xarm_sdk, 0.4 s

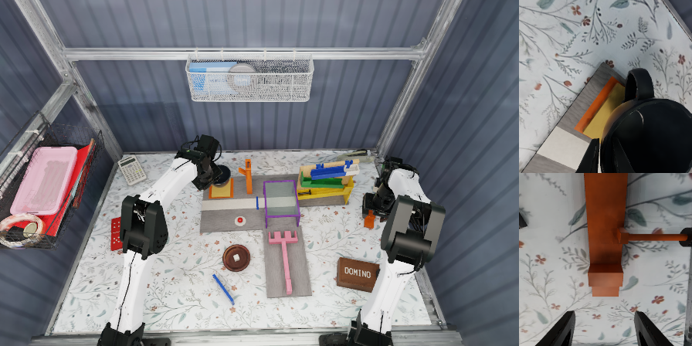R 384 -442 58, 0 0 -100, -28 -96 0, 52. L 534 137 88, 39 2 -92, 61 -76 24, 9. Camera -113 -45 925, 63 0 -78, -2 -100 -1
right.set_servo_cartesian([384.1, -441.7, 58.4, 180.0, 0.1, -16.4])
right.set_gripper_position(503)
left.set_servo_cartesian([533.6, 137.2, 87.9, 165.1, -18.0, 43.4])
left.set_gripper_position(85)

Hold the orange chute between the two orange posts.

right.set_servo_cartesian([384.0, -441.7, 58.4, 180.0, 0.1, -16.4])
right.set_gripper_position(512)
left.set_servo_cartesian([527.6, 137.0, 73.5, 167.1, -17.4, 42.8])
left.set_gripper_position(0)
